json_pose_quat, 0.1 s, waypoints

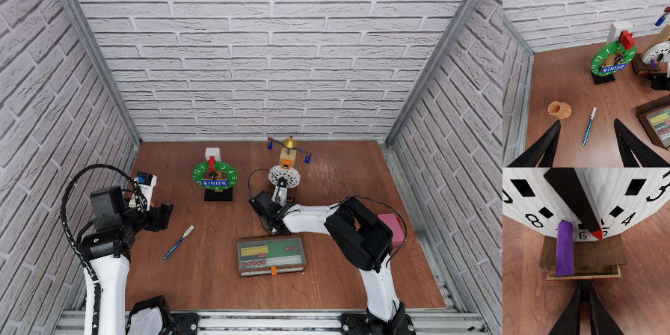R 398 -50 33, 73 -18 -66, -24 -97 0, 11. L 272 319 239, 76 -17 -63, -21 -98 2, 73. Camera -108 50 896, 62 0 -79, 0 -100 0
{"right": {"position": [0.398, -0.050, 0.033], "rotation": [0.050, 0.904, -0.110, 0.410], "gripper": 0.011}, "left": {"position": [0.272, 0.319, 0.239], "rotation": [0.051, 0.898, -0.090, 0.428], "gripper": 0.073}}

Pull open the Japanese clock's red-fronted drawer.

{"right": {"position": [0.363, -0.047, 0.033], "rotation": [0.034, 0.953, -0.111, 0.281], "gripper": 0.008}, "left": {"rotation": [0.047, 0.899, -0.089, 0.427], "gripper": 0.072}}
